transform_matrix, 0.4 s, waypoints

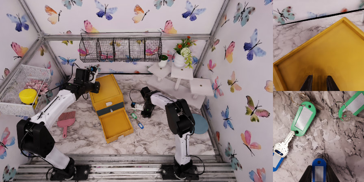R 351 -126 25, 2 16 -99, 95 -33 -3, 21. L 451 187 237, 70 -17 -69, -24 -97 -1, 21. Camera -117 -62 893, 62 0 -78, 0 -100 0
right matrix: 0.325 0.945 0.025 0.351 0.932 -0.325 0.163 -0.126 0.162 -0.030 -0.986 0.025; gripper: 0.021
left matrix: 0.666 -0.244 0.705 0.451 -0.173 -0.970 -0.172 0.187 0.726 -0.007 -0.688 0.237; gripper: 0.021

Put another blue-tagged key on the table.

right matrix: 0.327 0.944 0.042 0.357 0.931 -0.330 0.159 -0.130 0.164 -0.013 -0.986 0.019; gripper: 0.019
left matrix: 0.728 -0.247 0.639 0.438 -0.189 -0.969 -0.160 0.192 0.659 -0.004 -0.752 0.211; gripper: 0.020
